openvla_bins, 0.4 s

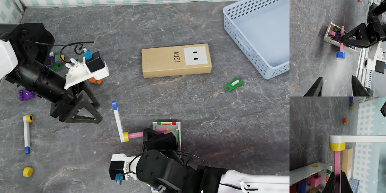R 9 93 650, -35 -45 82, -14 -84 -52, 9. L -112 32 610, 71 49 50, 19 54 -82, 47. Camera 713, -9 -47 -88

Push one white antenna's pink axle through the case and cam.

129 128 128 129 128 128 6 133 130 129 130 131 126 131
